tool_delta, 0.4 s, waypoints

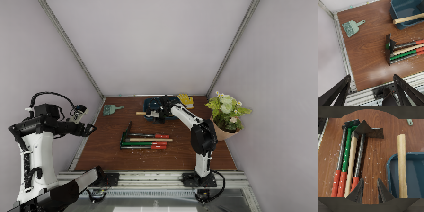R -46 659 403, -63 78 -2, -4 -1 100, 31. L -418 520 283, 15 85 50, 96 0 -28, 94. Camera 798, -1 77 64, 100 1 0

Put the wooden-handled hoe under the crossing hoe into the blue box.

R523413586497505504499 L500500500500500500500
